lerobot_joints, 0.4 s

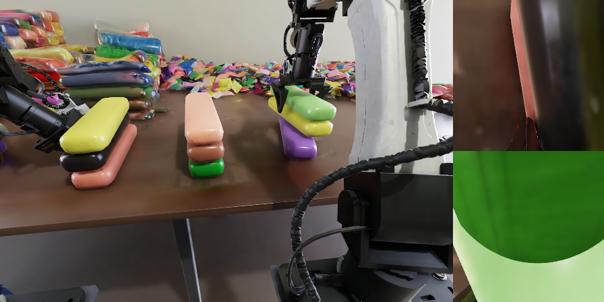R joints -11 125 110 -73 -1 -16, 427 -293 82, 4 2 -100, 9 -100 -1, 93. L joints 20 105 60 -33 34 17, 355 249 26, 35 -46 -82, -8 -88 47, 1. Camera -103 -40 265, 86 -8 -51, -10 -99 -1
{"right_j1.pos": -10.9, "right_j2.pos": 125.2, "right_j3.pos": 110.4, "right_j4.pos": -73.0, "right_j5.pos": -1.2, "right_j6.pos": -16.1, "right_grip.pos": 99, "left_j1.pos": 20.4, "left_j2.pos": 105.2, "left_j3.pos": 59.5, "left_j4.pos": -33.2, "left_j5.pos": 34.0, "left_j6.pos": 16.9, "left_grip.pos": 1}

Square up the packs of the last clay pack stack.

{"right_j1.pos": -12.4, "right_j2.pos": 120.0, "right_j3.pos": 99.2, "right_j4.pos": -57.9, "right_j5.pos": -3.3, "right_j6.pos": -16.3, "right_grip.pos": 100, "left_j1.pos": 20.4, "left_j2.pos": 105.2, "left_j3.pos": 59.5, "left_j4.pos": -33.2, "left_j5.pos": 34.0, "left_j6.pos": 16.9, "left_grip.pos": 2}
